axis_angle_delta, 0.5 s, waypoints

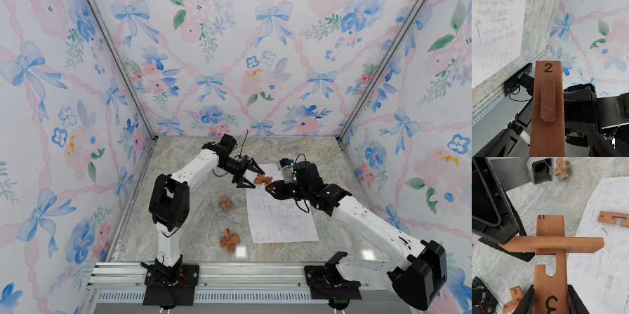R 269 -70 205, 45 63 -64, 37 -78 -51, 27. L 301 -20 218, -32 -89 -32, 29 -42 86, 71. Camera -123 67 879, 63 0 -78, 0 -100 1

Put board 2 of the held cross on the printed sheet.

right gripper: 1.7
left position: -0.2 0.1 0.1; rotation: -0.53 0.81 -0.24 0.6; gripper: 6.8
